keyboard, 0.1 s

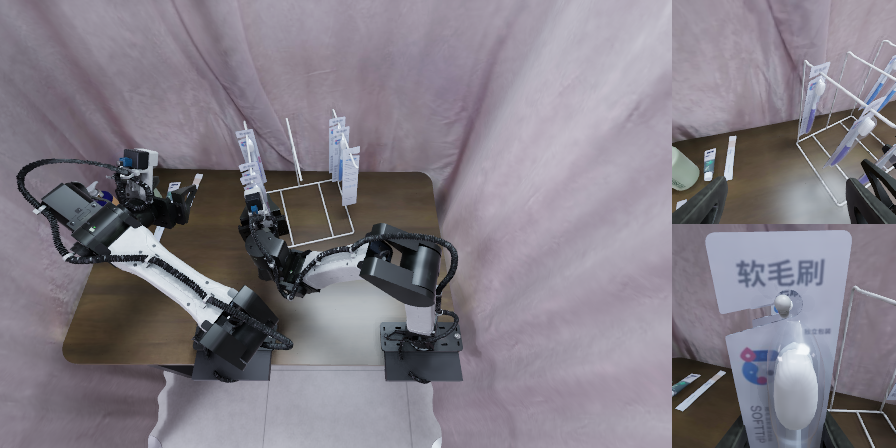R -173 675 447, -26 3 97, 97 -4 26, 41. L -324 570 413, 25 38 89, 96 -1 -26, 80. Camera 907, 1 87 50, 100 -1 0

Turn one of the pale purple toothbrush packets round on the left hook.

R> f1 w2 x3
